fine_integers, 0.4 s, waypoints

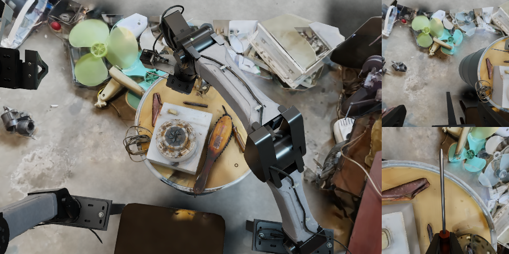R 380 54 76, 8 24 -97, 98 -20 4, 13. L 273 344 304, 45 -1 -89, 0 -100 2, 92. Camera 53 -21 822, 26 3 -97, 12 -99 0
38039,5391,7625,-23135,-19016,-3268,1327,27328,34412,30418,30412,43,7258,9200

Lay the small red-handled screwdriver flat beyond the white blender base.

37526,6131,4167,-23043,-20023,-2147,0,27325,34409,30421,30410,43,7258,9200
